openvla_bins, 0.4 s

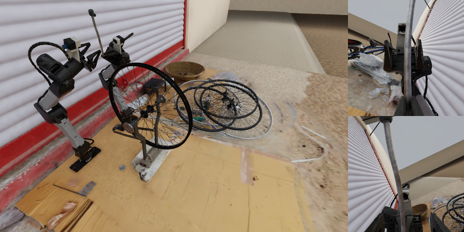R -357 -298 698, 56 -77 29, 82 57 -5, 56. L -355 -302 799, -30 32 -90, -82 -57 7, 9. Camera 887, 0 -79 -61

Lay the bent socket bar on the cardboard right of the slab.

134 111 135 130 131 128 150 128 128 128 128 128 128 0
